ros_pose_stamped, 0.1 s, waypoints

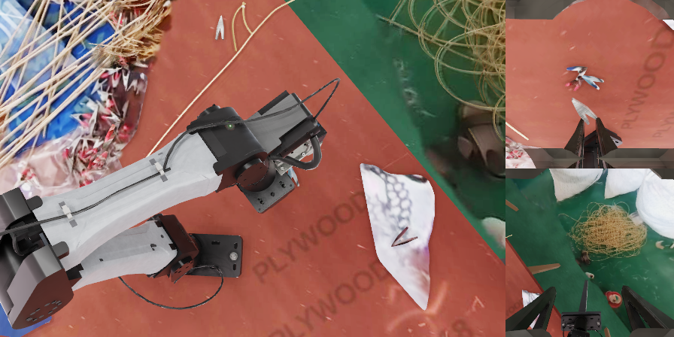R 276 -357 326, 51 -1 -86, -1 -100 0, 92. L 117 163 67, -3 4 -100, -78 -63 0, 17. Camera 2 -4 844, 17 23 -96, 5 -97 -23
right_pose: {position: {x: 0.2761, y: -0.3569, z: 0.3265}, orientation: {x: 0.964, y: -0.005, z: 0.265, w: 0.002}}
right_gripper: {position: 0.0922}
left_pose: {position: {x: 0.1167, y: 0.1625, z: 0.0668}, orientation: {x: -0.903, y: 0.429, z: 0.020, w: 0.010}}
left_gripper: {position: 0.0170}

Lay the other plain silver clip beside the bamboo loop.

right_pose: {position: {x: 0.2761, y: -0.3568, z: 0.3267}, orientation: {x: 0.964, y: -0.005, z: 0.265, w: 0.002}}
left_pose: {position: {x: 0.1210, y: 0.1569, z: 0.0764}, orientation: {x: -0.905, y: 0.426, z: 0.010, w: 0.002}}
left_gripper: {position: 0.0122}
